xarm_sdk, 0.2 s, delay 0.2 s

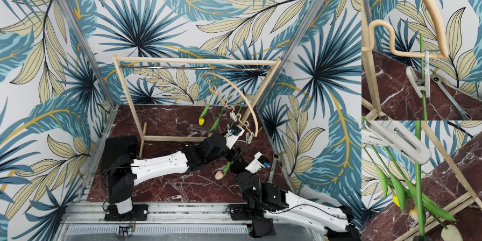R 203 -229 229, 98 -7 -17, -16 -78 -61, 4. L 222 -206 317, 45 -87 -21, -87 -48 12, 57. Camera -106 59 879, 62 -2 -78, -1 -100 2
right.set_servo_cartesian([203.4, -228.8, 228.7, -105.9, -50.8, -81.6])
right.set_gripper_position(34)
left.set_servo_cartesian([221.7, -205.5, 316.7, 150.9, -75.8, -32.8])
left.set_gripper_position(525)

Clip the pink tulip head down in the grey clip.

right.set_servo_cartesian([203.8, -229.9, 232.7, -104.9, -50.3, -82.7])
right.set_gripper_position(0)
left.set_servo_cartesian([226.2, -195.7, 341.4, 142.4, -78.8, -23.5])
left.set_gripper_position(528)
